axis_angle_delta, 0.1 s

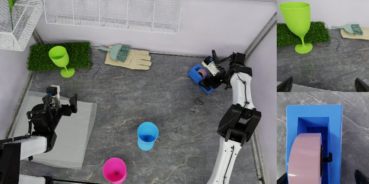R 583 -358 38, 39 39 -83, 68 -74 -3, 91. L 391 313 109, 95 -7 -30, -6 -100 4, 91. Camera 14 -29 913, 47 2 -88, 8 -100 2

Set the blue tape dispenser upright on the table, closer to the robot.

right position: 0.2 0.9 -0.2; rotation: -0.09 -0.05 0.99 0.7
